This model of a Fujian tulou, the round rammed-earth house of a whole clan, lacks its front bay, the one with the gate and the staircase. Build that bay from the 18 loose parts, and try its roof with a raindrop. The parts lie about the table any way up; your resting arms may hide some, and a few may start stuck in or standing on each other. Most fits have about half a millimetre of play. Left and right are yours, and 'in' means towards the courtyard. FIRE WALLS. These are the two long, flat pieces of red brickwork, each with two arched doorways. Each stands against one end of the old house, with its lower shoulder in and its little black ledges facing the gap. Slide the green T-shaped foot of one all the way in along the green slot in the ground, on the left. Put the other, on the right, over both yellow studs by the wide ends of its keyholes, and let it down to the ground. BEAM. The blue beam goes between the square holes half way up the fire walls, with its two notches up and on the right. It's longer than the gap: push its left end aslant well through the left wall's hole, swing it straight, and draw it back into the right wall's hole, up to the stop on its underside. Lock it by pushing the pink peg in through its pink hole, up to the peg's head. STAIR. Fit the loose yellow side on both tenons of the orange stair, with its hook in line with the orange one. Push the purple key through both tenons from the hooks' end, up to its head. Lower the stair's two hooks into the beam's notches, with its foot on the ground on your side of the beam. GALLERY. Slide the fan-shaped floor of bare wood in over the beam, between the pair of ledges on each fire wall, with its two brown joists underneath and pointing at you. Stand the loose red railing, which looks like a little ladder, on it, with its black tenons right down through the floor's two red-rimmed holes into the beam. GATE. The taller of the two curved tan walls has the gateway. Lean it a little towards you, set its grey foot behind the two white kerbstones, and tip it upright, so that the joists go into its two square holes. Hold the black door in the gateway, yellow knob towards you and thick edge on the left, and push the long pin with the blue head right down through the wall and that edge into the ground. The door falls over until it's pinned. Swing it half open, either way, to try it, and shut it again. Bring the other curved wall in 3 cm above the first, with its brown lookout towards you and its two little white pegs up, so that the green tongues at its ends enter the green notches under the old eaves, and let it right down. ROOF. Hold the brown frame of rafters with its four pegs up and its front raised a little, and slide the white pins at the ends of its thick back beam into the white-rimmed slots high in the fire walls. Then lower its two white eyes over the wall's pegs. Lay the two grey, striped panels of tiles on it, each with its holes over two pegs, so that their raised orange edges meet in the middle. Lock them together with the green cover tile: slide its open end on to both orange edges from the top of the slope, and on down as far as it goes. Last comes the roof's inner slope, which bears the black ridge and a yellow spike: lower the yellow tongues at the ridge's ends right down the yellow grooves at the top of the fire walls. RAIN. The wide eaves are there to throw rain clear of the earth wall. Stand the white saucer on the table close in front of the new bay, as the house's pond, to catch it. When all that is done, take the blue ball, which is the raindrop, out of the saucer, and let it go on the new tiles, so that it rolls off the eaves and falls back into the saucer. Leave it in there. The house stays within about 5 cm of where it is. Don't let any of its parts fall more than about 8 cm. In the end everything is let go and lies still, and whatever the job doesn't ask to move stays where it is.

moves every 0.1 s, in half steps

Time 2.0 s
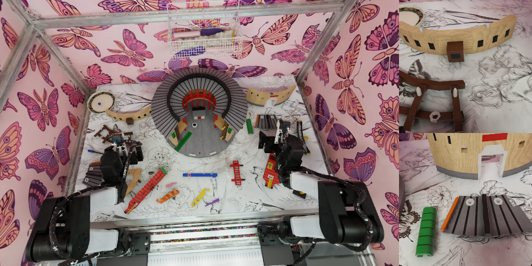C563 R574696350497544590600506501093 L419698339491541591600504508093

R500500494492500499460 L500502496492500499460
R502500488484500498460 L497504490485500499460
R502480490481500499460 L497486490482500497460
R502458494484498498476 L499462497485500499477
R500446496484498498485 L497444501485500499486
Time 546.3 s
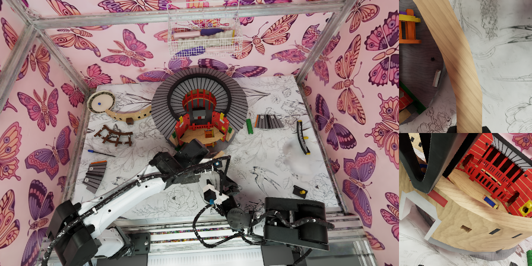C563 R510690301461512591573444538061 L493686309522592531514529405016

R510516502498504495500 L536494565515508501490
R508514501498502493500 L525494554513504500490
R506514500498502493500 L517494547513502500490
R504512500 L514494542511502500490
R503508499 L515494540511502500490
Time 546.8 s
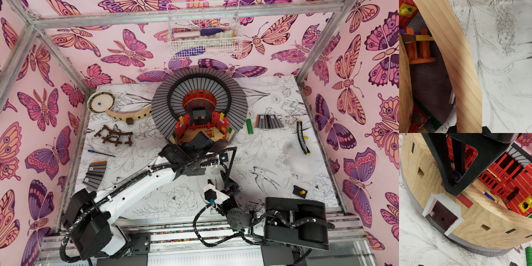C563 R512692301463513592573443538061 L498687316523592533509532406016

R500504500 L513494539511500498490
L512494537511500498490
L510494536511500500490
L511492538509498499490
L510492536510498497490
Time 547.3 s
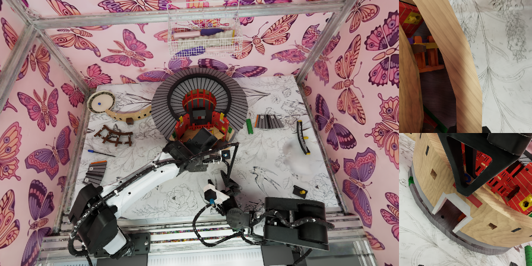C563 R512692301463514592572442538061 L500688320523591534507533406016

L507492528509498499490
L502494522509498499490
L501494520509498499490
L502494518507496498490
L502492518507496498490
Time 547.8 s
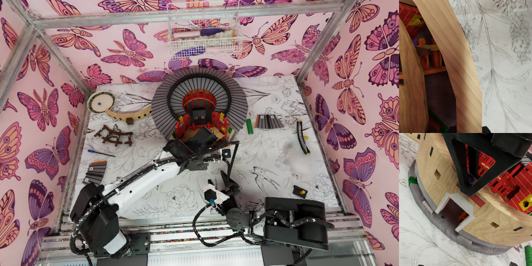C563 R512692301463514592572442538061 L500688320523591534506534406016

L502494518507496498490
L502492518507496498490
L501494515507498498490
L500496511
L500498506
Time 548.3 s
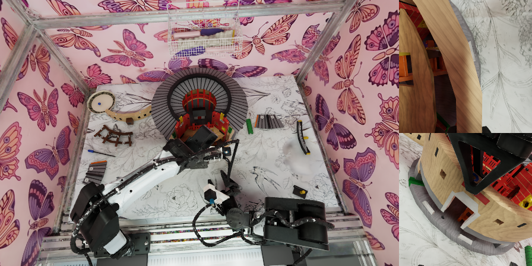C563 R512692301463514592572442538061 L501687323524590537508536407016

L498500499
hold
L497502497
L497502497
L497502497
L497502497
L497502497
L497502497
L497502497
L497504501497500501490
L497506507496500500490
L498510510494500500490
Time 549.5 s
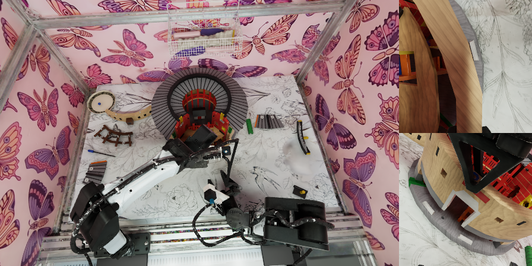C563 R512692301463514592573442538061 L500687324524589538508537407016

L500512513492500499490
L504514512491500501490
L507512511490502498490
L507508511492502499490
L503506510492502499490
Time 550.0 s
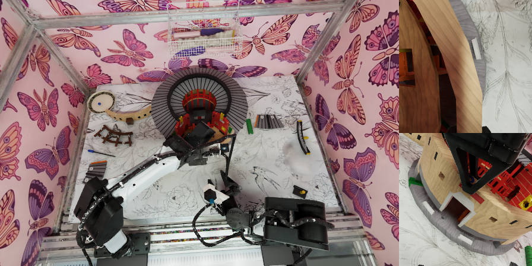C563 R512692301463514592573442538061 L500689326524591535509534406016

L504504506494500500490
L503502503
L504502501
hold
hold
hold
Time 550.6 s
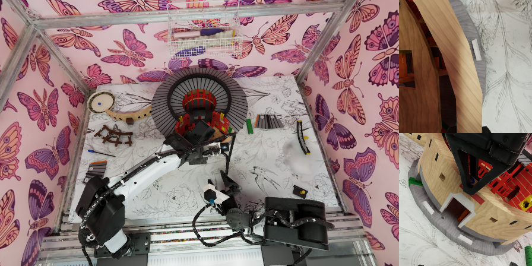C563 R512692301463514592572442538061 L500690326524591534509533406016

hold
hold
hold
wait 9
L500502500498500499490
L502502501
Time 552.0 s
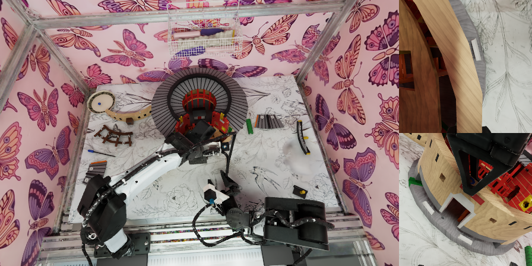C563 R512692301463514592572442538061 L500690327523592533509531405016

L501502503
L501504503
hold
L499504502
L499506502
L499506502
L501508503
L501508503
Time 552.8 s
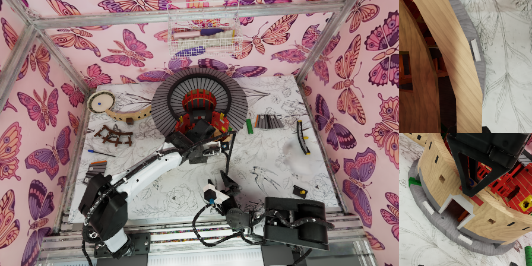C563 R512692301463514592572442538061 L500691327523592532509530405016

L501510503
L501508503498502499490
L500510504
L500510504
L500510504498502499490
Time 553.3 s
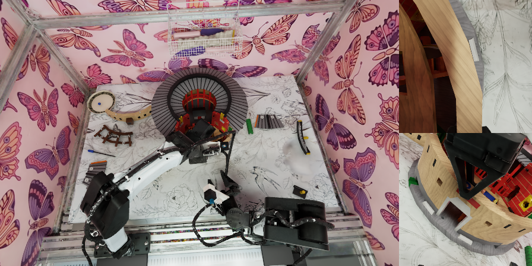C563 R512692301463514592572442538061 L500693327523593530509528405016

L502506505
L502504505
L501504503
L501504503
L501504503
L501504503
L501504503
L501504503
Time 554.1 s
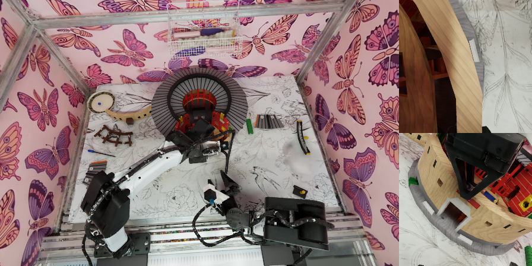C563 R512692301463514592572442538061 L500693327524593529509528404016

hold
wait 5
L499504502
L500504500496500500490
L498504499489500500490
L498504499487500500490
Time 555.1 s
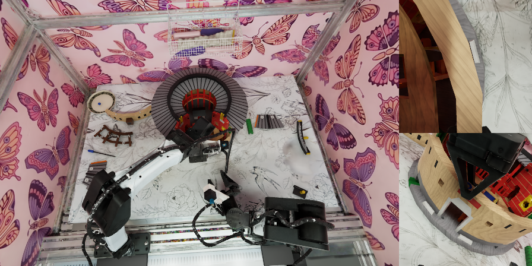C563 R512692301463514592572442538061 L500693328524593528508526404016

L498504499487500500490
L498504499489502500490
L498504499489502500490
L498504499489502500490
L498504499489502500490
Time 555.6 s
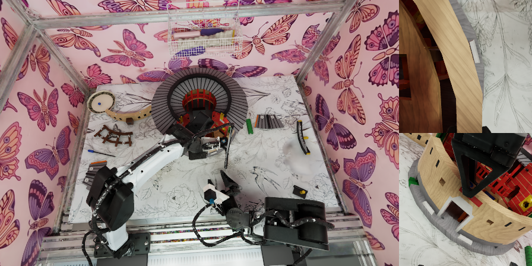C563 R512692301463514592572442538061 L500693329525594522509521403016

L498504499489502500490
L499504497489502500490
L499504497489502500490
L498504499489502500490
L498504499489502500490
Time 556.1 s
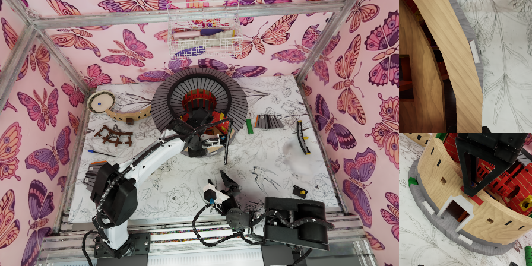C563 R512692301463514592572442538061 L500692330525595517509515402016

L499502497489502500490
L499502497489502500490
L499502497489502500490
L499504497489502500490
L499502497491502501490
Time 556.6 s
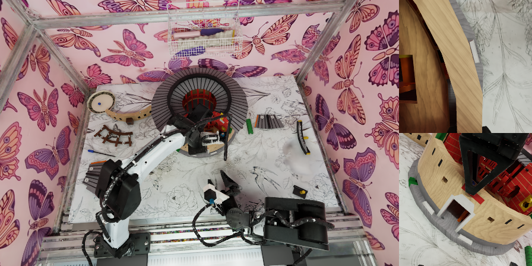C563 R512692301463514592572442538061 L500692331526596512509510401016

L499502497491502501490
L498502499491500501490
L498502499491500501490
L498502499492502499490
L498502499492500499490
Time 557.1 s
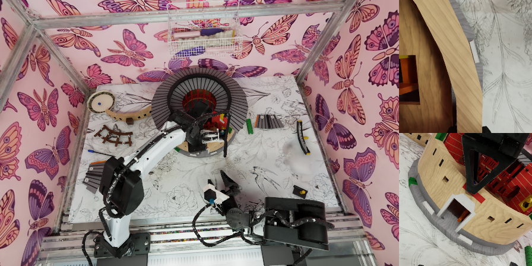C563 R512692301463514592572442538061 L500692332526596508509506401016

L498502499492500499490
L500502500491500501490
L500502500491500501490
L500502500491500501490
L497502501492500499490
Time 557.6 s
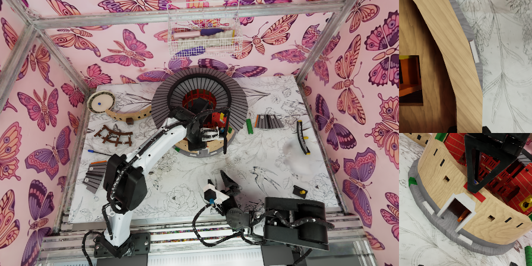C563 R512692301463514592572442538061 L500692333526596504509502400016

L497502501492500499490
L500502500494500500490
L500500500
L500502500
L500502506
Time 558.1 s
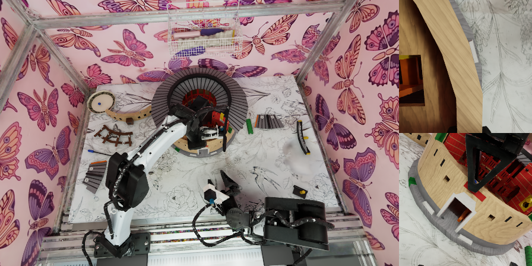C563 R512692301463514592572442538061 L499692334527596501509498400016

L498502512502498501490
L498502516
L497504518506498500490
L497504518506498500490
L497504518506498500490
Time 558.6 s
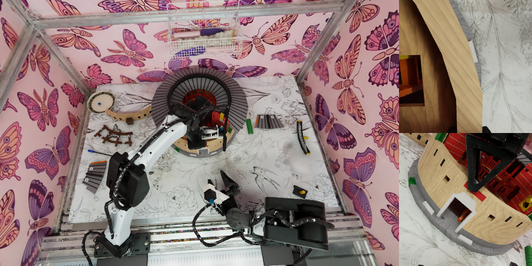C563 R512692301463514592572442538061 L499692334527596500509498400016

L497504518506498500490
L500504517506498500490
L500502511504498500490
L502502505503500499490
L504502501501500498490
L502502501
L503502499500500500490
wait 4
L503502499500500500514
L503502499500500500509
L503502499500500500507
L496502488
L495500490
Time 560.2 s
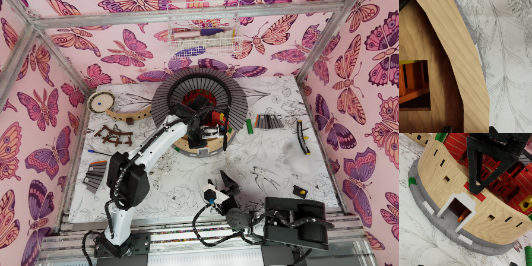C563 R512692301463514592572442538061 L500692335527596502509499400025

L495500490
L495500490
L495500490
L495500492
L490490492
L486480493495500502500
L484470492
L483458494
L480450497
L479442494
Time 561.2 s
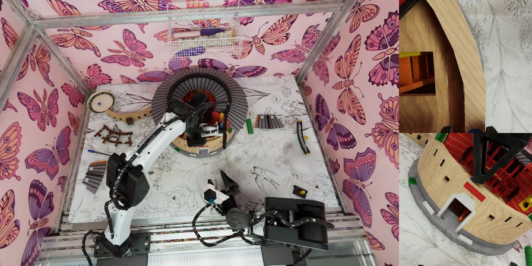C563 R512692301463514592572442538061 L499687335527596502509500400024

L483456494
L485478490
L487498484492500504500
L490500488495500502500
L493500491
